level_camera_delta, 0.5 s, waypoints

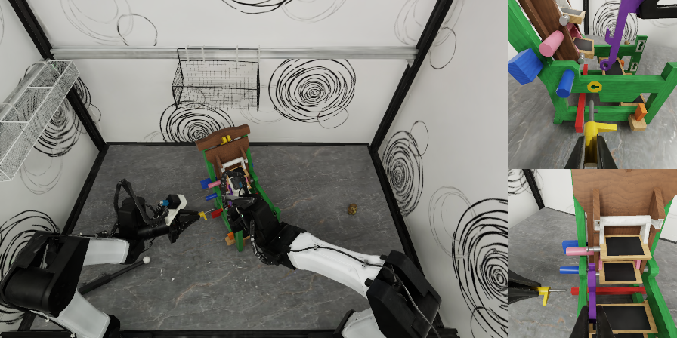R -44 692 456, -42 41 81, 89 0 46, 5. L -174 779 459, 84 26 47, 48 1 -88, 13. Camera 897, 1 77 64, 100 -1 0

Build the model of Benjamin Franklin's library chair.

R495511505497497499495 L500500500500500500487
